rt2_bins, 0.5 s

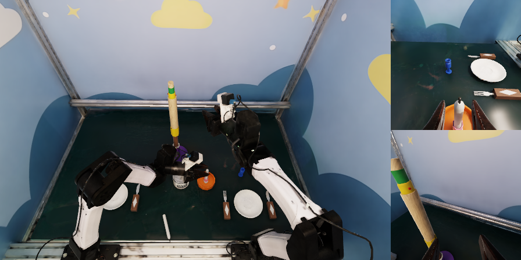R 400 -125 359, 84 53 -10, 52 -85 -9, 49. L 296 -116 107, 3 -97 -22, -100 -3 0, 36. Camera -125 -53 885, 64 -2 -77, -1 -100 2

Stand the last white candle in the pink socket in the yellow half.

0 128 128 128 128 128 128 127 118 164 127 140 135 124 161
